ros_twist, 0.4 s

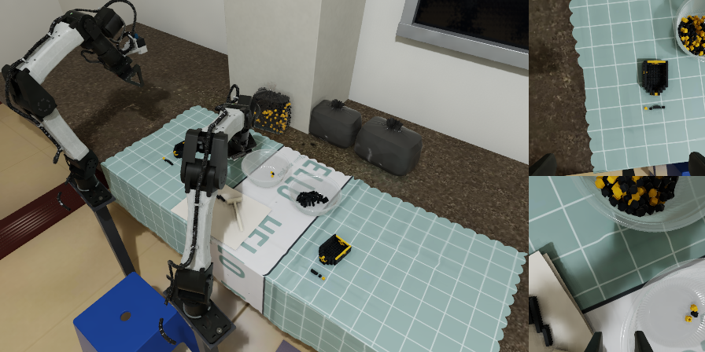R 400 -19 121, 18 34 -92, 96 -27 9, 22. L 274 356 310, 46 -1 -89, 2 -100 2, 94. Camera -197 -759 921, 51 52 -69, 71 -70 0

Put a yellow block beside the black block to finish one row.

right_twist: {linear: {x: 0.197, y: -0.068, z: -0.020}, angular: {x: -0.04, y: -0.14, z: -0.31}}
right_gripper: {position: 0.022}
left_twist: {linear: {x: 0.000, y: 0.000, z: 0.000}, angular: {x: 0.00, y: 0.00, z: 0.00}}
left_gripper: {position: 0.094}
